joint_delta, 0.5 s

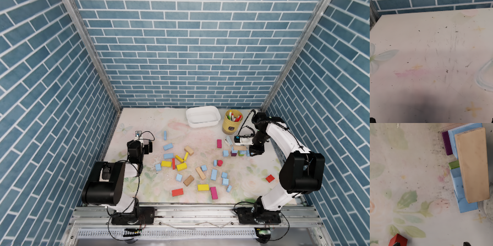R joints -3 95 78 -73 0 -76, 296 -316 136, -1 -1 -100, 96 -27 0, 50. L joints -1 87 21 43 -9 3, 381 320 97, 91 13 -40, 9 -99 -11, 94. Camera -122 62 884, 64 -1 -77, 0 -100 1

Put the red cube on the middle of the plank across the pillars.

R408394390503499565501
